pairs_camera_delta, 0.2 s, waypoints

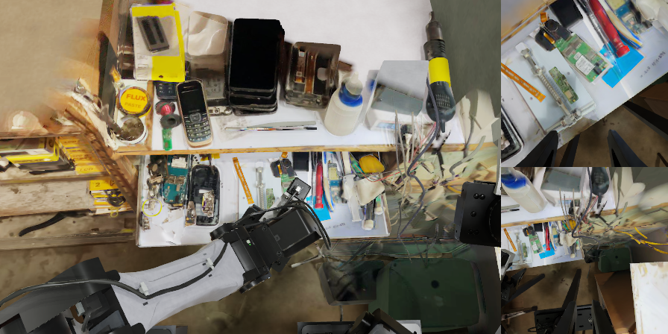R 278 45 554, 4 -11 99, 99 11 -3, 16. L 40 111 813, 20 -10 98, 83 55 -11, 50. Camera 877, 0 -31 -95

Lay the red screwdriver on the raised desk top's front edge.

R: position x=+0 y=+0 z=+0 rotation rx=+0.0 ry=-0.1 rz=-0.1 grip=-1 | L: position x=+53 y=-38 z=-4 rotation rx=+9.3 ry=+1.2 rz=-25.3 grip=-1
